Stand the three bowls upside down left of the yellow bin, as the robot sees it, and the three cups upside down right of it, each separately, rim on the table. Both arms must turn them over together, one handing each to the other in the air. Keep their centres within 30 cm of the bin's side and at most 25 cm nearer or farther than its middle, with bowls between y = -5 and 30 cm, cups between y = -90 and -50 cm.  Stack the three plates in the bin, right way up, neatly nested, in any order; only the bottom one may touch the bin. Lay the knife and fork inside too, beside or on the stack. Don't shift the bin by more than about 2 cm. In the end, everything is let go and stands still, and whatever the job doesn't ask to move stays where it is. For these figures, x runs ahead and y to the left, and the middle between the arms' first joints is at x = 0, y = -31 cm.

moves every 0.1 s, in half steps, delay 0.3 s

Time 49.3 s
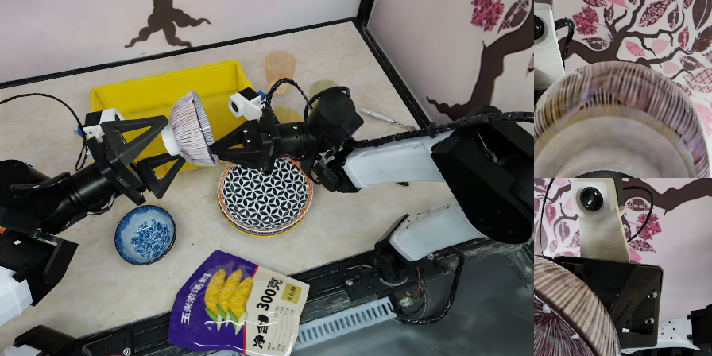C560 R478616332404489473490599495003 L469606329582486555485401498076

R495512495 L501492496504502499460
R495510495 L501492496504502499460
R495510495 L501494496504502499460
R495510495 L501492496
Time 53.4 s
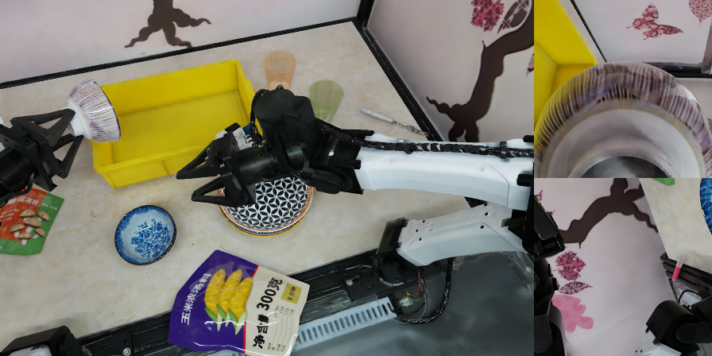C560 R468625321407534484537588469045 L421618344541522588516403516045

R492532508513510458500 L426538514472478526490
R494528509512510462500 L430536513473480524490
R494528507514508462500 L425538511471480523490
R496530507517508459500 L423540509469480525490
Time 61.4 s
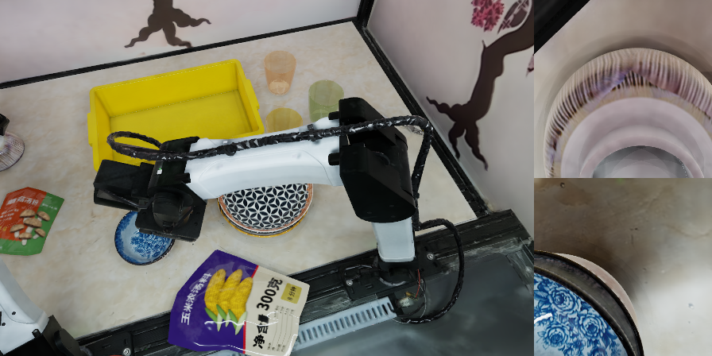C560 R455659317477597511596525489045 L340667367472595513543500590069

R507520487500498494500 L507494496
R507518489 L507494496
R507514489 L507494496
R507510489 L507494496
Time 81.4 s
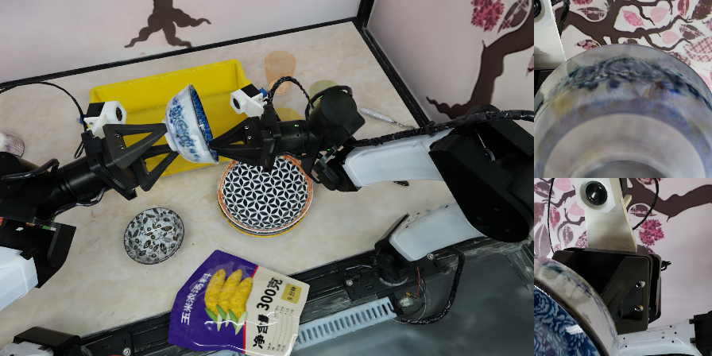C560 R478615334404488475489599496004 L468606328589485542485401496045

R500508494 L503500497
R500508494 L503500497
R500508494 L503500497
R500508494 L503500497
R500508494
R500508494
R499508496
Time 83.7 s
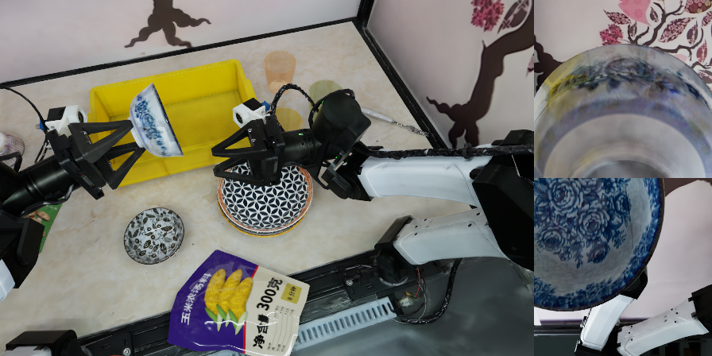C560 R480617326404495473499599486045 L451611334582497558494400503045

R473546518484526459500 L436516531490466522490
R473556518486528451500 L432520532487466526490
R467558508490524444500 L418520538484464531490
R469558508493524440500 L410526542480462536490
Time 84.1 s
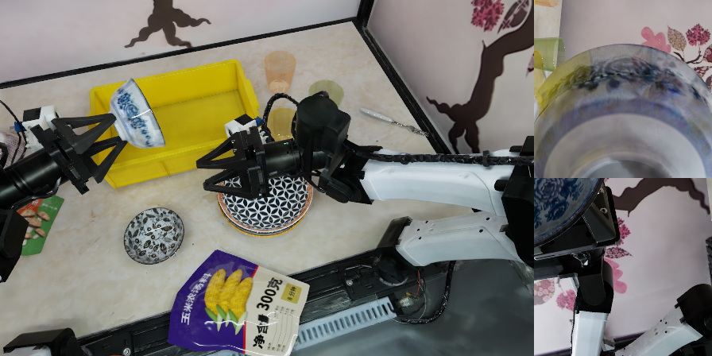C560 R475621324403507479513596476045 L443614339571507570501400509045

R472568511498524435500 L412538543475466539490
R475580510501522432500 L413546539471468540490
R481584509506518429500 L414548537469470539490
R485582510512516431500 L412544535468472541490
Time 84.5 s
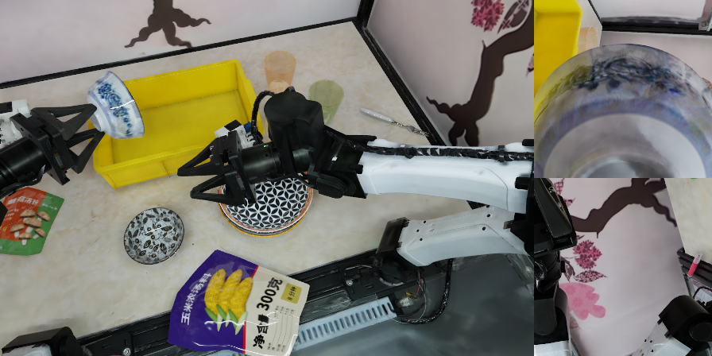C560 R468622321405526483530591472045 L431616344556522580514403518045

R489576511515514434500 L413540533468476543490
R493574511519512435500 L413538531468480543490
R495572511521508435500 L414536529466484543490
R497568512525506436500 L414538527462486542490
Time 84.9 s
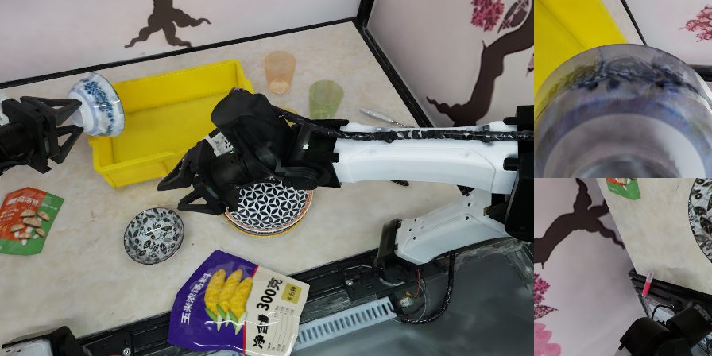C560 R461628317415551487553581473045 L419621351538545581528411536045

R501566511525506436500 L415538525460488541490
R505566512527504439500 L415538523458490541490
R512562516523504444500 L415540517457494538490
R520558520522504450500 L415540515455496538490
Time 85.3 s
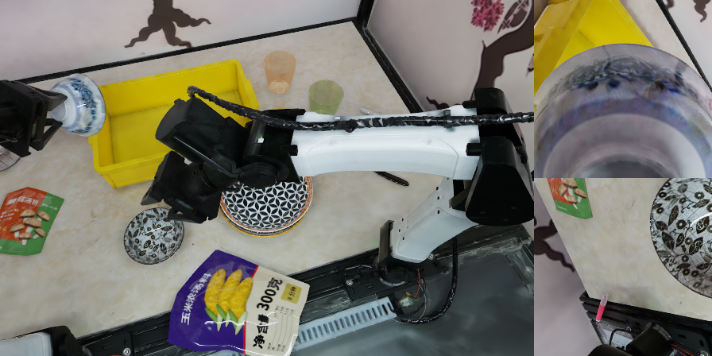C560 R455632314430571493571568481045 L406625357521564574542426552045

R526550526517506461500 L416540511451498537490
R530542527512508472500 L419542508450500534490
R528536528508508479500 L422548504448502532490
R522530526505508483500 L422556498444502531490
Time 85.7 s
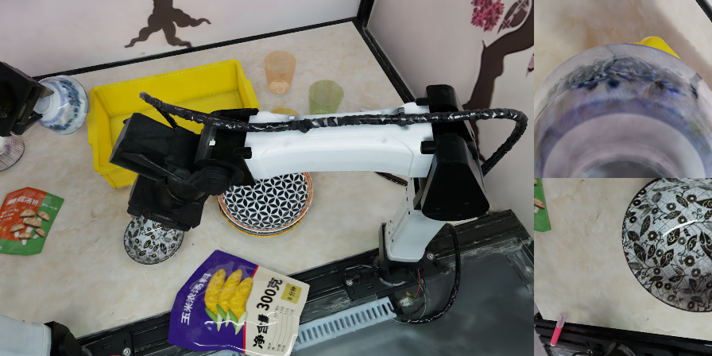C560 R452636312445583499583555489045 L395628364506580560554447565045

R521528524504508485500 L430574490443502526490
R519528524504506485500 L438588484445500521490
R516526525504506486500 L451584475450500516490
R514526524504506486500 L464588470459498508490
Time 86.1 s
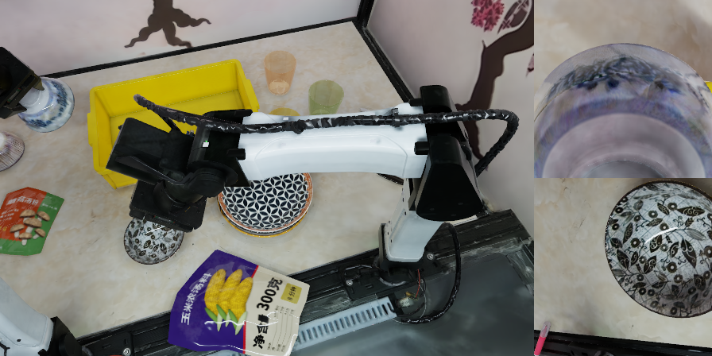C560 R453637312449586501585551490045 L384632371494590543563470572045

R514526524504508486500 L475590469466496503490
R514524524504508486500 L481590470469496500490
R514526524504508486500 L482580473473494499490
R514526524504508486500 L484582473475494500490
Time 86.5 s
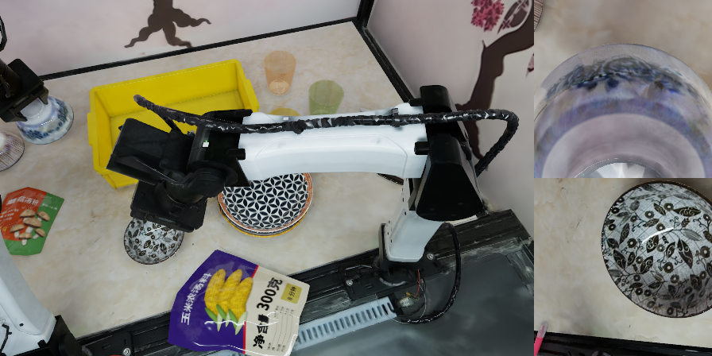C560 R453638312449586501586550490045 L378644372488596526566488574045

R514526524504508486500 L486576474480494499490
R514526524504508486500 L486570476482494499490
R514526524504508486500 L487566478482494499490
R514526524504508486500 L487554478484494500490
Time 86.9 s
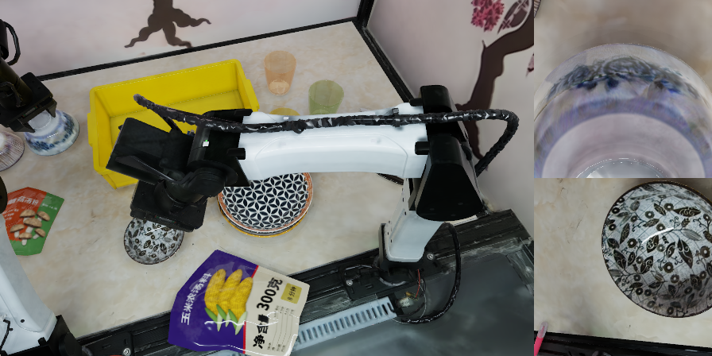C560 R453637312450586501586550490045 L378653372489598518567493574045

R512526524504508486500 L488550476485494500490
R513524522503506488500 L488546474487494501490
R510516517502504492500 L488546474487494501490
R507510514501504496500 L489544472487494501490
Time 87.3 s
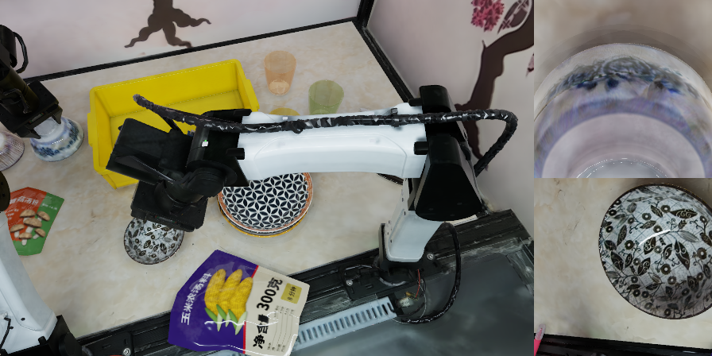C560 R454638313451587502587549490045 L378658372490598516567495574045

R507508512 L488542474487494501490
R507508512 L488544474487494501490
R507508512 L488538474487494501490
R507508512 L489534472487494501490
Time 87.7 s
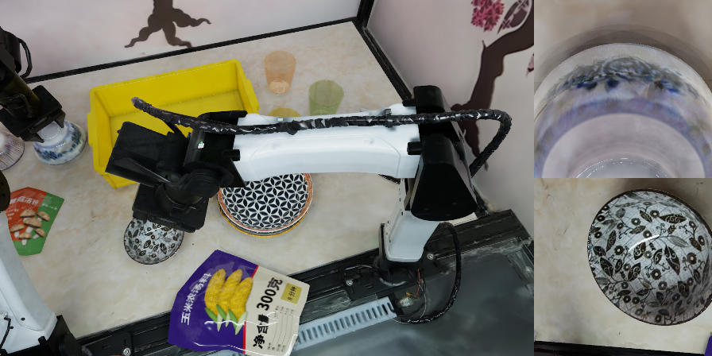C560 R454640313453588502588547490045 L378661372490598515567495574045

R507508512 L491532473487494501490
R507508512 L491530471485494500490
R506508508 L491530471485494500490
R505508503 L491528471485494500490
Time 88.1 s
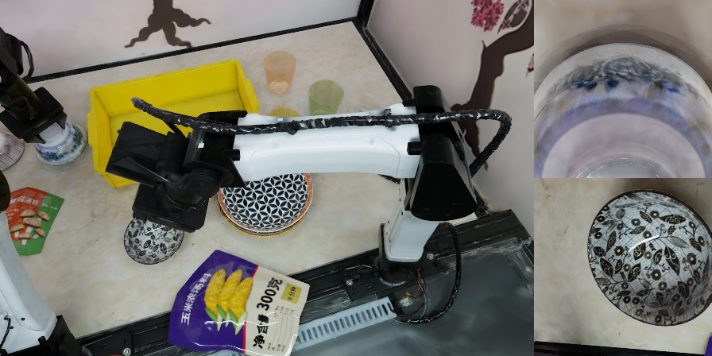C560 R454640313453588502588547490045 L377663372490598516567495574045

R506508502 L491528471485494500490
R506508502 L491528471485494500490
R506508502 L491528471485494500490
R506508502 L489528470485494500490
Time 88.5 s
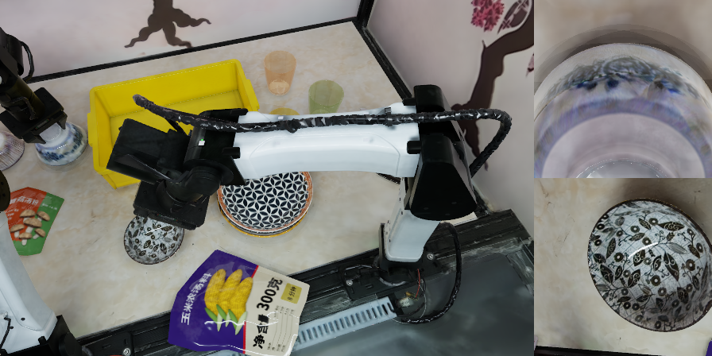C560 R454640314453588503588547489045 L377663372490598516567495574045

R506508502 L491526471487494501490
R504508501 L495522474488496499490
R504508499 L497514479492496500490
R504508499 L498510483494496500490
R504508499 L498508483494496500490
R504508499 L498506485494496500490
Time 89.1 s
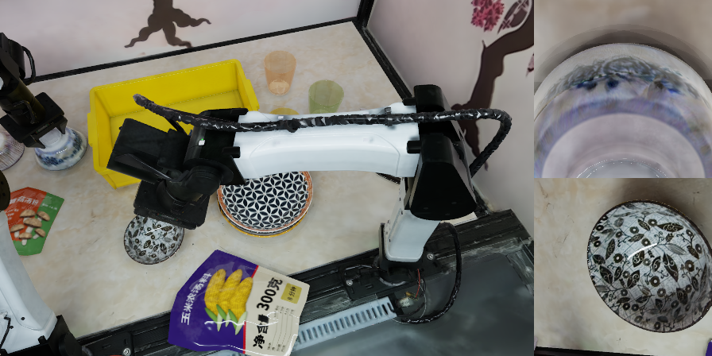C560 R455640315453588503588547489045 L377665371489599513566497575045

R504506499 L497504487496496501490
R502506499 L497504487
R502506499 L497504487
R502506499 L497504487
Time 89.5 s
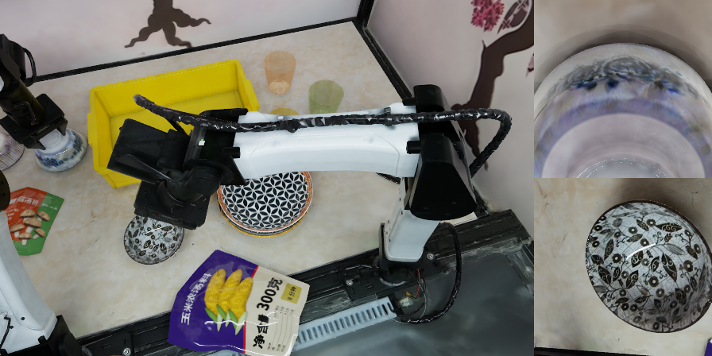C560 R455640315454589503588546489045 L377666370489599512566498575045

R502506499 L499504487
R502506499 L499504489
R502504501 L498500493
L498498493
L499498496
L500498494
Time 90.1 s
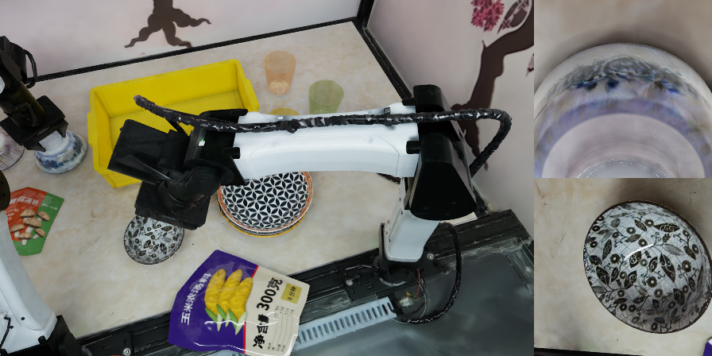C560 R455640315454589503588546489045 L376667369489599511566499575045

R504526501500500494500 L500498494498498499526
R508550500497500489500 L500498494498498499526
R510576501496500484500 L500496494498498499523
R508590502494500484500 L500496494
R501576502495500488500 L500496494
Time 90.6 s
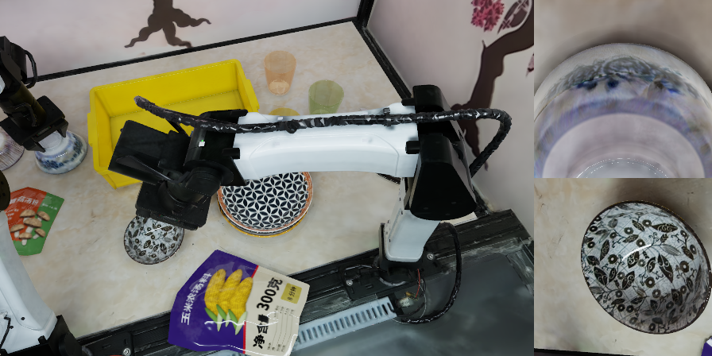C560 R456642315455589503589545489045 L376667369489599511566499575058

R496562499494500490500 L500496494
R493548496495498495500 L500496494
R493542496495498495500 L500496494
R495536495495498495500 L500496494
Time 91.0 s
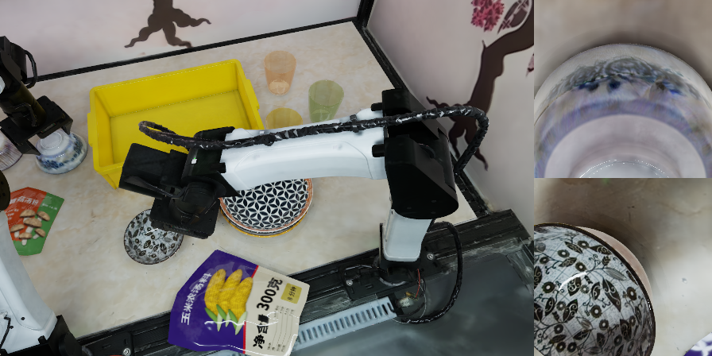C560 R459656315466594502593534487045 L376667369488599511566500575069

R495532495495498495500 L500496494
R496528493495498497500 L501496496
R498524493495498497500 L501496496
R498524493495498497500 L502496499
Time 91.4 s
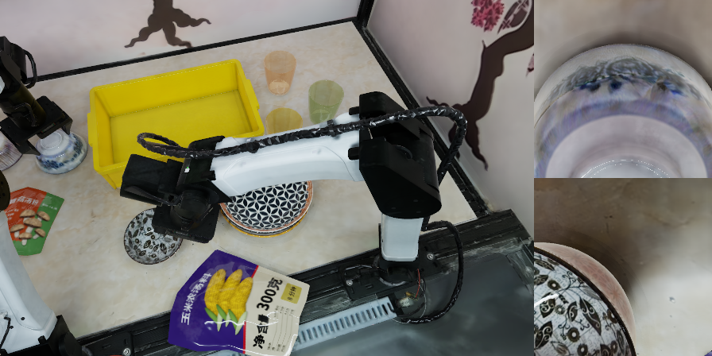C560 R459662316470596502595529487045 L376667369488599511566500575069

R498524493495498495500 L502496501
R500524494495498495500 L499496502
R500522494495498495500 L499496502
R498514493495498497500 L501496502
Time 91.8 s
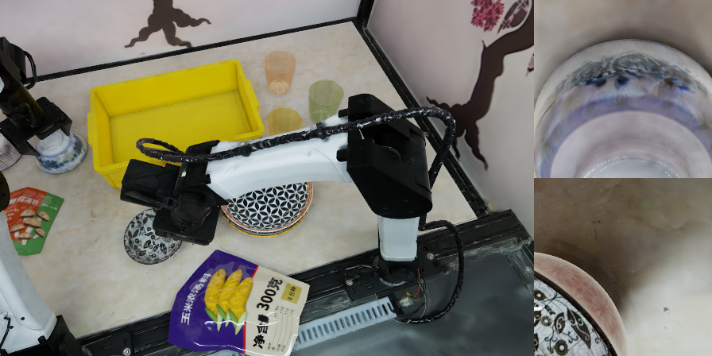C560 R459665316473596502595527487045 L376667368489599510565500576069

R498508493 L501496502
R496504493 L501496502
R496502493 L499496502
R495502495 L501496502
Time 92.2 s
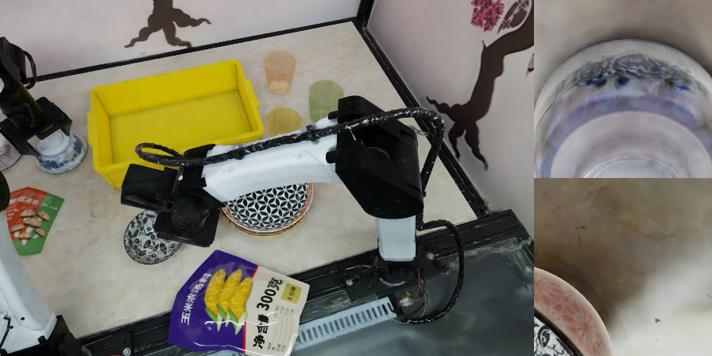C560 R460668316476597501596524487045 L376667368489599510565500576069

R495502495 L501496502
R496502493 L501496502
R496500493 L501496502
R496500493 L501496502
R496500493 L499496502
R496500493 L501496502
R496500493 L501496502
R495500495 L501496502
R497500497 L499496502
R496496499 L499496502
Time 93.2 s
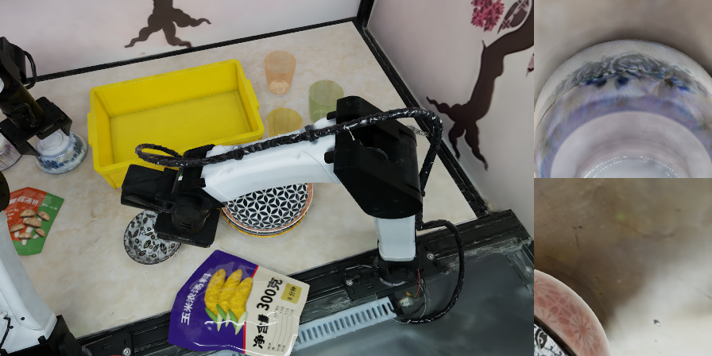C560 R460669315476597501596524487045 L376667368489599510565500576069

R496494501 L499496502
R496494501
R496494501
R496494501
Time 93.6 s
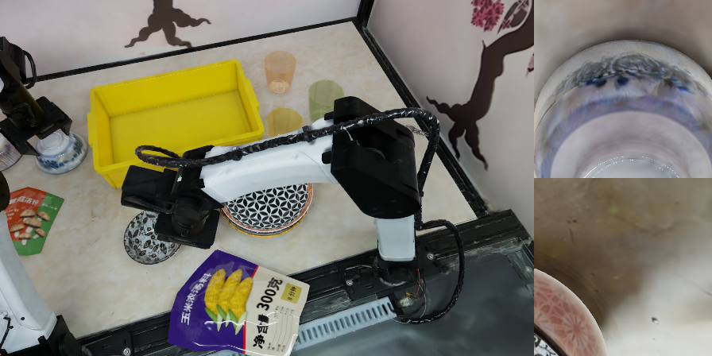C560 R460669315476597499596523487045 L376667368489599510565500576069

R496494501
R496494501
R498496501
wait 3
R502500501500500500460
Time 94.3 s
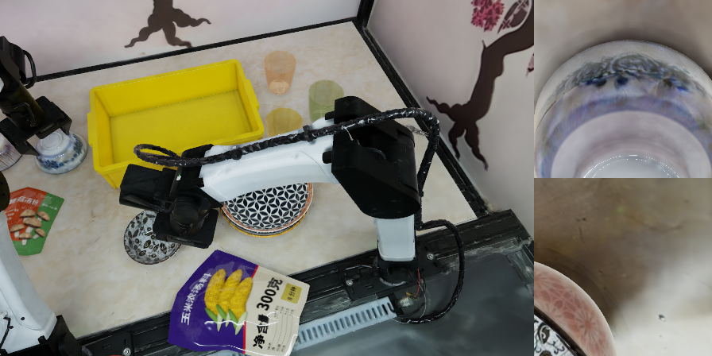C560 R459669315475597499596524487045 L376666368489599510565500576069

R502500501500500500460
R502500501500500500475
R502502501500500500496
R504504501
R504504501
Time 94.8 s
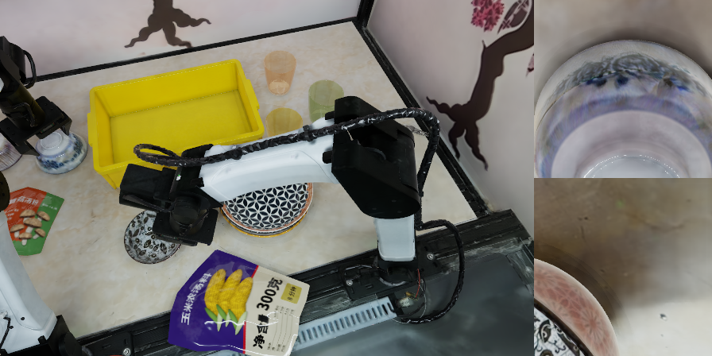C560 R459668315475597499596525487004 L376666368489599510565500576069

R504504501
R504504501
R504504501
R504502501
R504504501
R504504501
R504504501
R504504501
R504504501
R504504501
R504504501
R506502502
R506504500
R508504500
R509504498
R509504498
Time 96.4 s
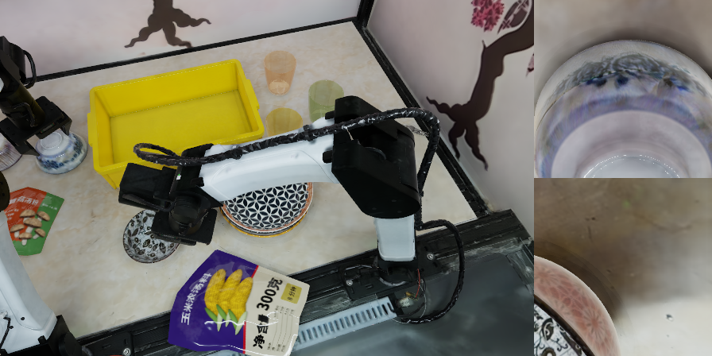C560 R458668315474597499596526487004 L376666368489599510565500576069

R511504499
R511480499 L502476501500500500506
R511458499 L502452501500500500506
R509418498503502505497 L505414495505498497500
R504378499507502514497 L512396485505498495500
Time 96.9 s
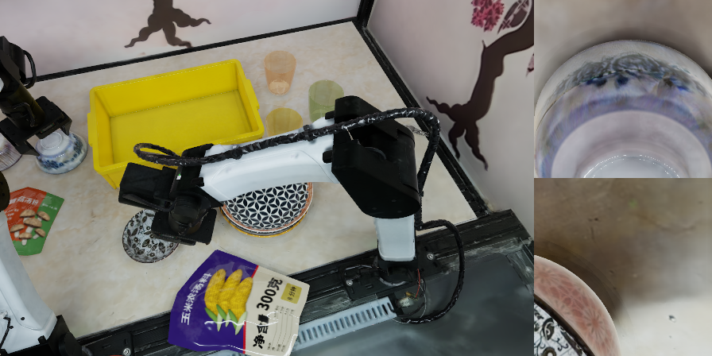C560 R458668315474596499596526487004 L376666368489599510565500576071

R497354503504502532497 L534400464514494485500
R485334510503504552497 L553402450525492478500
R482352514498508564497 L566422445534488472500
R490384514491508564497 L567442458543488470500
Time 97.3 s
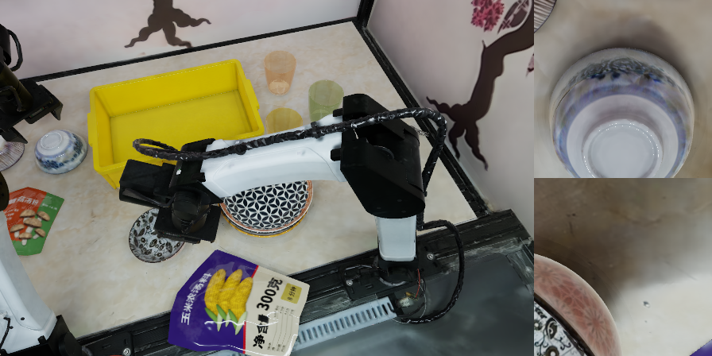C560 R461664315477597498597522487003 L376654370488598514565497576075

R491418512486508560497 L567464474547488469500
R483426510481506563497 L564474486550490468500
R475418510482504570497 L564470492554492467500
R468402510484502576497 L564462494556494467500
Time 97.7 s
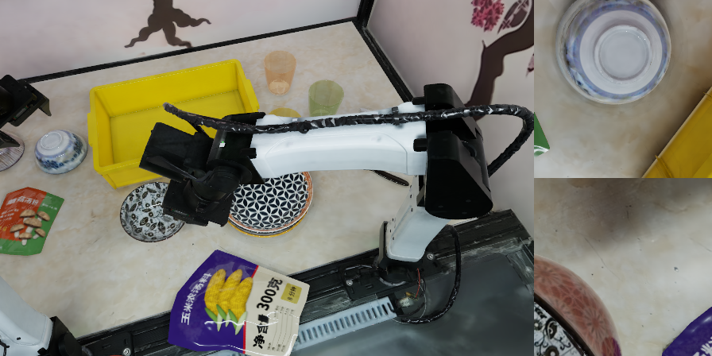C560 R465648317458591499589541483003 L385640357497596527559479578075

R466392512489500582497 L566454493557496465500
R464386509490496584497 L568452493555498463500
R468384510494494585497 L569452489554502460500
R470378513498492586497 L572452486552506460500
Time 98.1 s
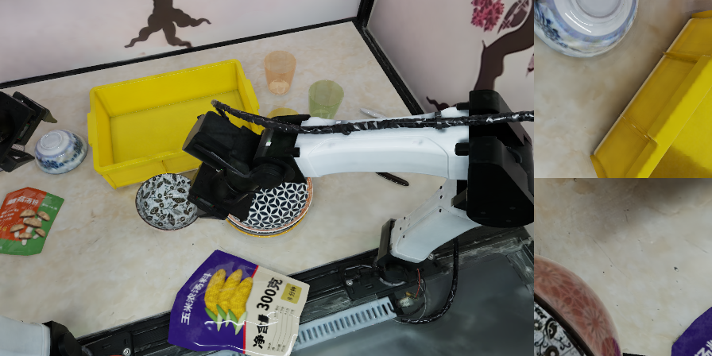C560 R470648321442581494579554472003 L395637349509588547549456575075

R472372513502488587497 L572450484552510460500
R476368512506486588497 L575448481550514459500
R472372505509486575497 L555460494539514471500
R477370502516482574497 L556458492537516470500
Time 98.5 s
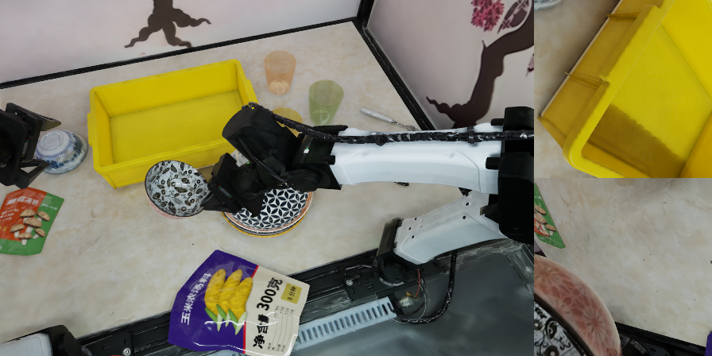C560 R472646324424564491563570465003 L405631342521573565538433563075

R482366506519480577497 L561456487539520469500
R485376500519482567497 L553468487532518473500
R493374504523482568497 L558458482534522474500
R497368503529480572497 L561452479536524472500
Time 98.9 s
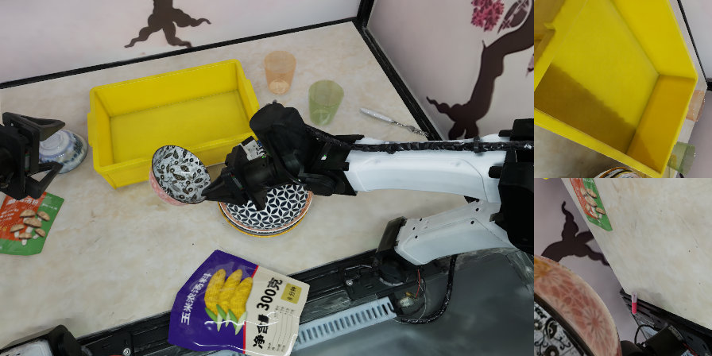C560 R473642326412546489546581464003 L413626338533557576529418549075

R498376499528480565497 L555464481529524477500
R504378501533480564497 L561458473531528475500
R506378500537478564497 L568452470531532475500
R505390497535478557497 L561464473528530479500
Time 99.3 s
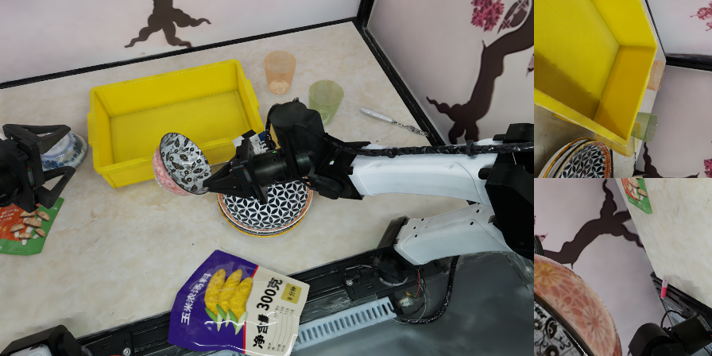C560 R474637329405529487532589467003 L421622333543542580521409537075

R511396499537480555497 L566456468528534479500
R512398495539478556497 L569454465530536479500
R514404493538480551497 L563462467525534482500
R513410491536482545497 L559462466525534484500
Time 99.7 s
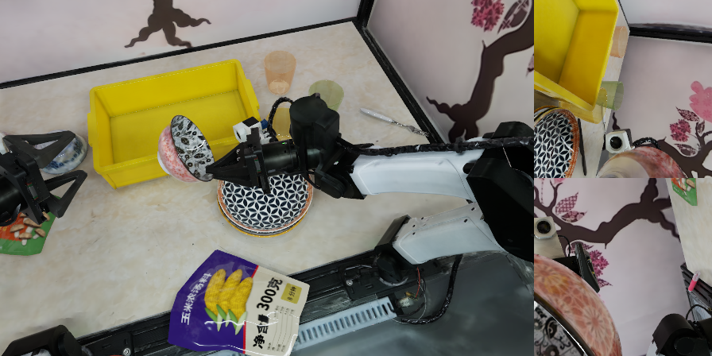C560 R475631332402513484517595475003 L428617328554528580513404524075

R512412485535484540497 L551464472523530485500
R512420485532486537497 L548470473522528487500
R509432488527490532497 L543476476517526490500
R509440490524492527497 L534480482517522492500
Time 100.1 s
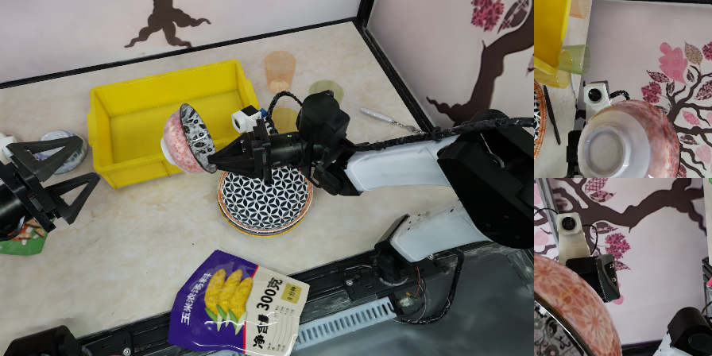C560 R477626334402501479505598482003 L436612322565514574507401513075

R507444489521494524497 L527480484516518494500
R505448489519496522497 L524486486514516495500
R503452490518496519497 L524488488511516497500
R502456492516498517497 L524490488513516497500
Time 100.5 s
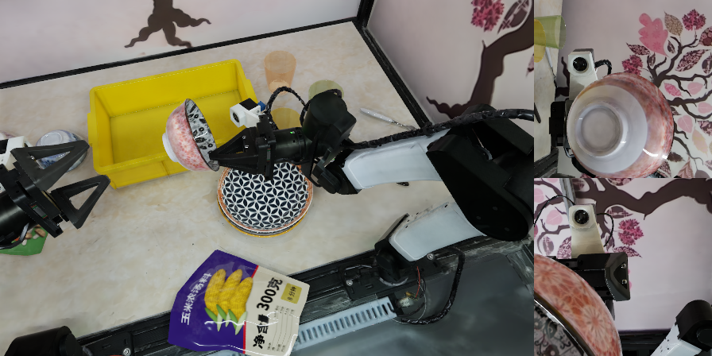C560 R478622333403495475498599488003 L442608319572506569502400506075

R502458492516498517497 L524492488513516497500
R502458492516498517497 L521494489513516497500
R502458492516498517497 L517494492511512499500
R502458492516498517497 L512494495510510501500
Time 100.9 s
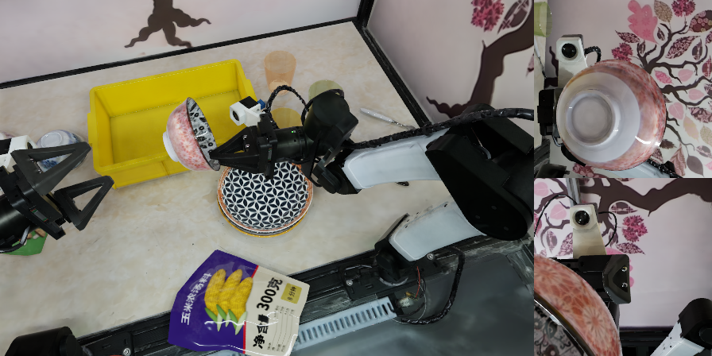C560 R478621333404494474497599489003 L444606317575502566500400503075

R502458494516498517497 L512498495508510500500
R502458494514498516497 L511500497508508500500
R502460494515498514497 L509500498508508502500
R502464494513498514497 L509502498508508502500
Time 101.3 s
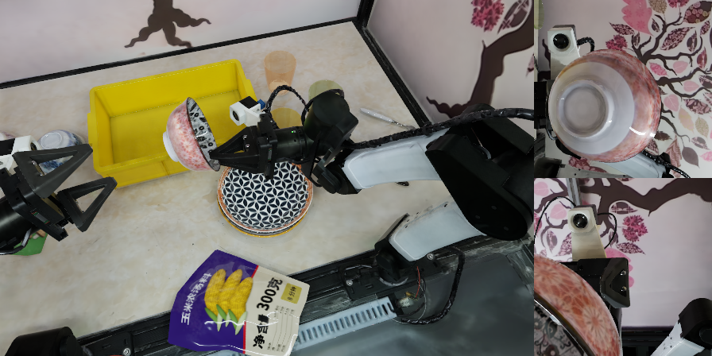C560 R478621333404494474496599489003 L445605316576500565498400502075

R501464496513498514497 L508502500508508502500
R501464496513500514497 L508502500508508502500
R501464496511500513497 L508502500508508502500
R501466496511500513497 L508502500508506502500
R501466496511500513497 L508502500508506502500
